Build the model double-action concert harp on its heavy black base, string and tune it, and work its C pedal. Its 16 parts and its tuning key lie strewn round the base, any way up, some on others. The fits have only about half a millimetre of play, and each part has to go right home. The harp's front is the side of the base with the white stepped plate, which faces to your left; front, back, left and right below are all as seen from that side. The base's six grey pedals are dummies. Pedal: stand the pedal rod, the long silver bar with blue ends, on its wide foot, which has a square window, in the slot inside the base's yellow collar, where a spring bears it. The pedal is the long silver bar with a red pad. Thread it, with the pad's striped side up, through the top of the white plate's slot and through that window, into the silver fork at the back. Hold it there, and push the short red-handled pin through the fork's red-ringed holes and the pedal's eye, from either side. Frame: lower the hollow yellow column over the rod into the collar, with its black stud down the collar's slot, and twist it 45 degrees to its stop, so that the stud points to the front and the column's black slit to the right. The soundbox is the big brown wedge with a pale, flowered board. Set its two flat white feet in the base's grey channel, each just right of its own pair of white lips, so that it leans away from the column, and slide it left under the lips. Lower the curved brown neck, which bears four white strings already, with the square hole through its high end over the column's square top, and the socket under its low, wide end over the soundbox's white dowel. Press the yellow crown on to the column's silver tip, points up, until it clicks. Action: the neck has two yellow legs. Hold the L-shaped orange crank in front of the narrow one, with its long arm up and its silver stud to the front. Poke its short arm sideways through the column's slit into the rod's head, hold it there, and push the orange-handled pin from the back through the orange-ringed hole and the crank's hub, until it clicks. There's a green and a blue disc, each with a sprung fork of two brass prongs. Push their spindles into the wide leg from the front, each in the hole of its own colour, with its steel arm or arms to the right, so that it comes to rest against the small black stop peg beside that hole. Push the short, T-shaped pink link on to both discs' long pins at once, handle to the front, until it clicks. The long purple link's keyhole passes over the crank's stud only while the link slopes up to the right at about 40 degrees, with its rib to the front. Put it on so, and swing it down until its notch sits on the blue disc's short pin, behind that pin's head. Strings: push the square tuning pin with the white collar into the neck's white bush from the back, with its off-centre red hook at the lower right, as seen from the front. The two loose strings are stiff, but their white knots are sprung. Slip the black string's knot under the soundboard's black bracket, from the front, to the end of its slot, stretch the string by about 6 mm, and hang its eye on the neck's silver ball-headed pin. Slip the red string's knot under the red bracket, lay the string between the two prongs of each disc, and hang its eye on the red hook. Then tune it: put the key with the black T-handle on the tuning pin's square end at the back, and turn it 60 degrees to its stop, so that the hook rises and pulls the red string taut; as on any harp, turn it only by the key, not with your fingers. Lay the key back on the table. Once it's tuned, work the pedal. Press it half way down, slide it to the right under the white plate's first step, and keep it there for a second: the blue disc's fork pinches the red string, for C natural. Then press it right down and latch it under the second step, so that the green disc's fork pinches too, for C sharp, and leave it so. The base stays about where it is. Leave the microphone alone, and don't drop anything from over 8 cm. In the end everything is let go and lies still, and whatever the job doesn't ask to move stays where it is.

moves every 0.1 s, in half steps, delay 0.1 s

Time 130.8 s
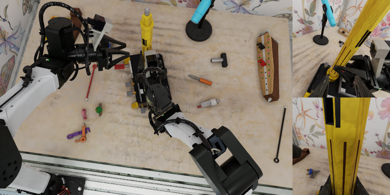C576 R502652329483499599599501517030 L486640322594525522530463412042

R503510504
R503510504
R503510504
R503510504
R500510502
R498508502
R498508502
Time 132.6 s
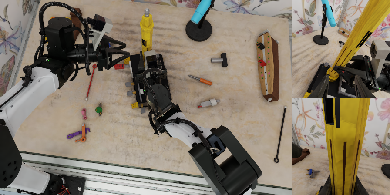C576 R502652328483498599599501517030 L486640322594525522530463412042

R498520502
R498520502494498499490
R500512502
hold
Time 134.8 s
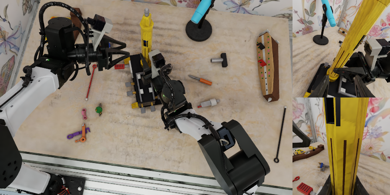C576 R501654329455498589589501545030 L486640322594525522530463412042

R496504497499460496490
R494504497499462496490
R496504497499462496490
R495504495501462496490
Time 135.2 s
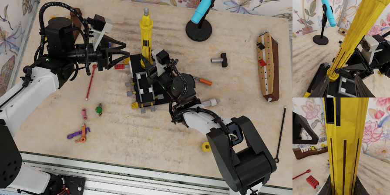C576 R501654328437499578578501563030 L486640322594525522530463412042

R496504497501462496490
R497504496501464496490
R497504496501464496490
R497502496502468498490
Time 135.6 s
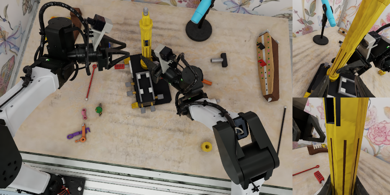C576 R500654328421499562562502579030 L486640322594525522530463412042

R497502496502472498490
R500502498502482498490
R500502500502490498490
R500502500502492498490
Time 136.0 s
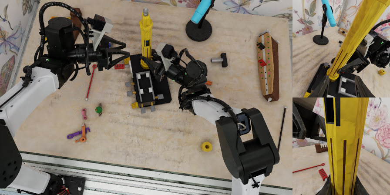C576 R500654328416498555554501584030 L486640322594525522530463412042

R500502500502494498490
R500502500502494498490
hold
hold
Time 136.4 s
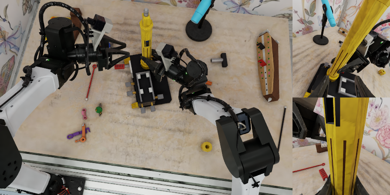C576 R500654328416498553553501585030 L486640322594525522530463412042

hold
hold
hold
hold
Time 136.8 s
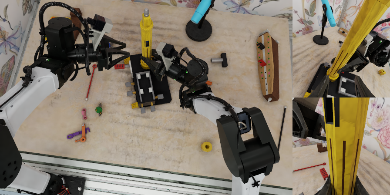C576 R500654328414499552552501586030 L486640322594525522530463412042

hold
hold
R500502502500502500516
R500502502500502500516
R500502500500502500514
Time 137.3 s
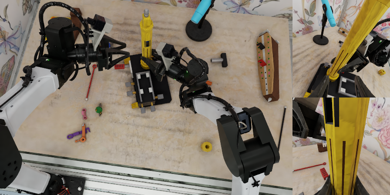C576 R500655328414499551551501586037 L486640322594525522530463412042

R500496502
R500488502502506502500
R501488504502506502500
R516490496502506502500
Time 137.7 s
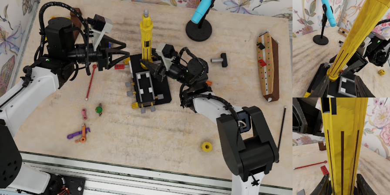C576 R500656328413500550550502587044 L486640322594525522530463412042

R527490488
R536490479
R538476479506502501500
R536458481510500503500
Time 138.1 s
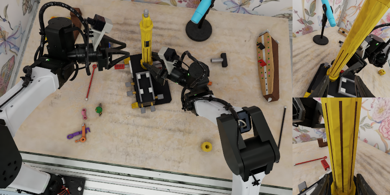C576 R503661326415503552552504585044 L486640322594525522530463412042

R524450483513498504500
R515452480513496504500
R513460480510496503500
R513464480508496503500
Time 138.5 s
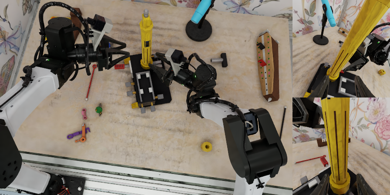C576 R508660324415502553553503585044 L486640322594525522530463412042

R516464482508498503500
R516464482508498503500
R512464484508496503500
R506464487508496503500
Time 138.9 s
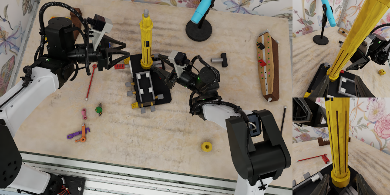C576 R510660323415502553553504585044 L486640322594525522530463412042

R503464490508496503500
R501464490508498503500
R499466490508498503500
R501466490508498503500
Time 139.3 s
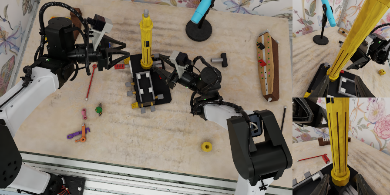C576 R511659322415502553553503585044 L486640322594525522530463412042

R499470494506498503500
R499480496
R500494498
hold
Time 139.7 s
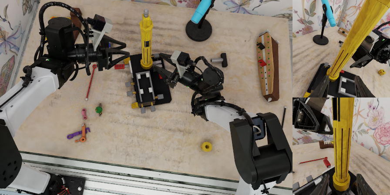C576 R510655321414499552552500586044 L486640322594525522530463412042

R500506500
R500504500
R500504500
R500504500
hold
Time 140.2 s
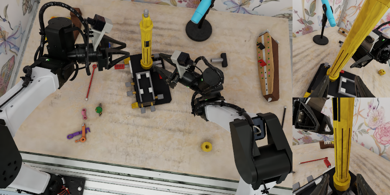C576 R510655321414499552552501586044 L486640322594525522530463412042

hold
R525506509496506497500
R551508517491512495500
R576510526487516494500
R589508529485520494500
R586510525485518492500
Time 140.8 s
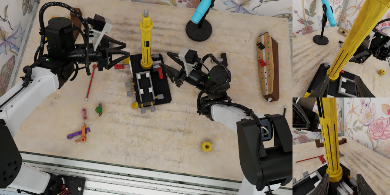C576 R521655325419503559559505581044 L486640322594525522530463412042

R583514517483518492500
R582518513481516492500
R584518511481518492500
R559516506485512494500
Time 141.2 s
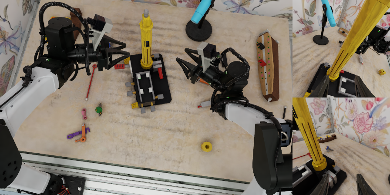C576 R534656328425509566566509574044 L486640322594525522530463412042

R559514502487512494517
R566516499485512494517
R578514498485516494509
R563510500489512493500
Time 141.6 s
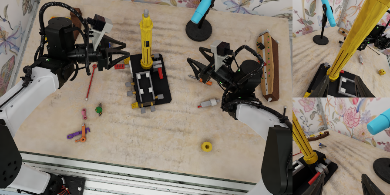C576 R545657328431515571572514568060 L486640322594525522530463412042

R564510498489512495500
R566512495487514496500
R578512492483516496500
R559508492487512496500
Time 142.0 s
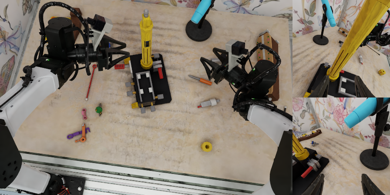C576 R557658328437520575578517560060 L486640322594525522530463412042

R565508491487514496500
R567512491485516496500
R577514490481520496500
R559512492486516498500
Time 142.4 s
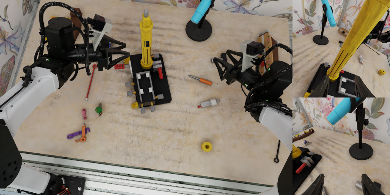C576 R570658327445526580584521550060 L486640322594525522530463412042

R567512491485518496500
R571512491483518494500
R581508487481522492500
R564500494487516494500
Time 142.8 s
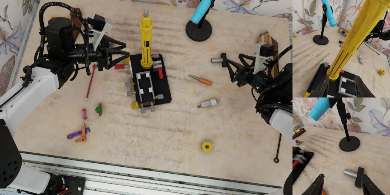C576 R580660325453532582588525541060 L486640322594525522530463412042

R568496493489516491500
R572498493487516490500
R583498487484518488500
R563494492488514487500
